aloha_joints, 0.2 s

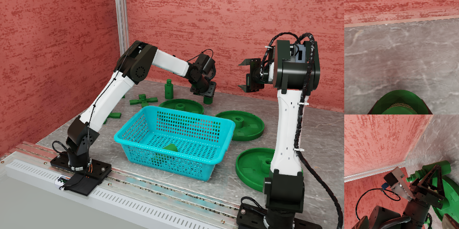R joints 12 116 82 13 -39 83, 532 -89 194, 58 76 -30, -29 -16 -95, 79. L joints -27 140 111 -14 -14 -13, 590 60 61, 74 -9 -67, -13 -99 0, 40. Camera -559 -265 618, 80 35 -49, 40 -92 -1
[-0.471, 2.444, 1.931, -0.242, -0.242, -0.230, 0.41, 0.209, 2.030, 1.427, 0.220, -0.681, 1.455, 0.81]

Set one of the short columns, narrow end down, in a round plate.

[-0.463, 2.256, 1.722, 0.024, -0.235, -0.445, 0.00, 0.200, 2.059, 1.476, 0.177, -0.764, 1.545, 0.81]
